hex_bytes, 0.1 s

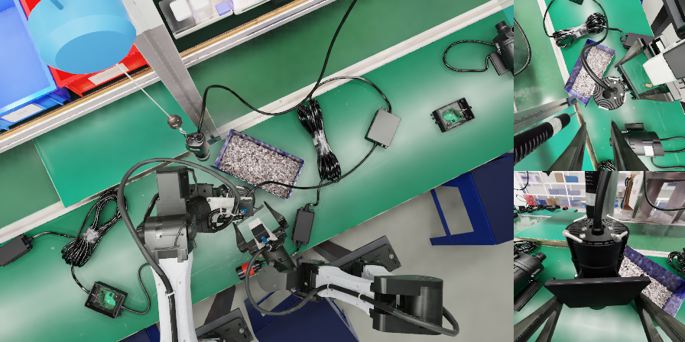R -12 973 -23, -50 30 81, 85 -2 53, 90. L -82 851 19, 38 89 25, 9 23 -97, 30. Camera 1087, 0 100 10, 100 0 0

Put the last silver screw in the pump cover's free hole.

7FC8077D0800800800002800800800800800800AB6
